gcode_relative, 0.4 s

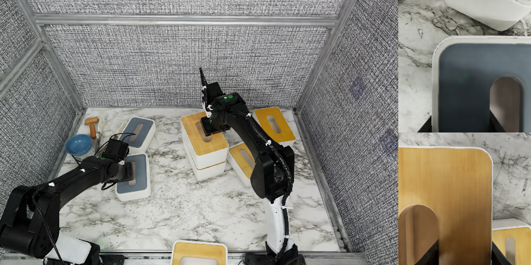R 452 -102 178, 36 12 -93, 34 -94 1, 50. L 319 255 57, 41 7 -91, 17 -99 0, 49. Camera -137 -43 881, 63 -1 -77, 0 -100 1

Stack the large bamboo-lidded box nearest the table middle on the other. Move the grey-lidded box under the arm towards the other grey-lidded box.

T1 G91 G1 X-0.1 Y-0.2 Z-12.5 A0.1 B0.1 C-0.4 S76.7
T2 G91 G1 X-0.7 Y-0.3 Z-14.3 A0.3 B0.5 C0.0 S69.2
